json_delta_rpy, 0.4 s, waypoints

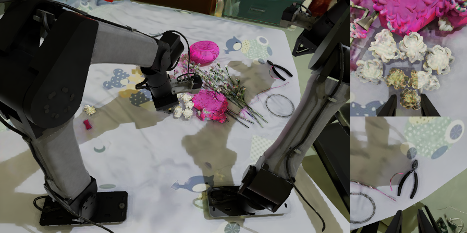R 427 -431 119, 26 10 -96, 73 -68 12, 23. L 287 -11 24, 6 -21 -98, -97 -22 -1, 33. Camera -80 -2 562, 52 -4 -85, -5 -100 2

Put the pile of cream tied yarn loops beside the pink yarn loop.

{"right": {"position": {"x": 0.0, "y": 0.0, "z": 0.2}, "grip": 0.24}, "left": {"position": {"x": -6.1, "y": 4.1, "z": -7.2}, "rotation": {"roll": 0.9, "pitch": 1.2, "yaw": 0.0}, "grip": 0.38}}
